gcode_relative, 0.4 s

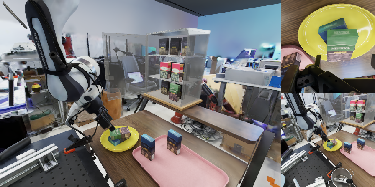R 458 145 89, 51 -18 -84, 33 94 0, 86. Camera 230 -364 427, 58 75 -32, 79 -61 0

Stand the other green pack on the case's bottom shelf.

G91 G1 X16.8 Y-7.7 Z-27.9 A-0.8 B-0.6 C-1.0 S86.1
